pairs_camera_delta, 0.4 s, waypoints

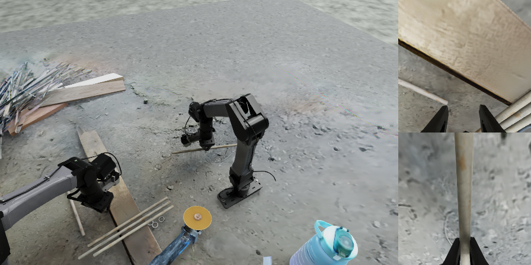R 34 74 1063, 3 68 73, -14 -72 68, 12. L -360 280 823, -4 70 72, 93 29 -23, 40. Camera 902, 0 -67 -74

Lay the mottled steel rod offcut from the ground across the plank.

R: position x=-68 y=+39 z=-66 rotation rx=+1.1 ry=-3.6 rz=-1.6 grip=-12 | L: position x=-84 y=-24 z=+14 rotation rx=+1.5 ry=-18.8 rz=-22.7 grip=+1
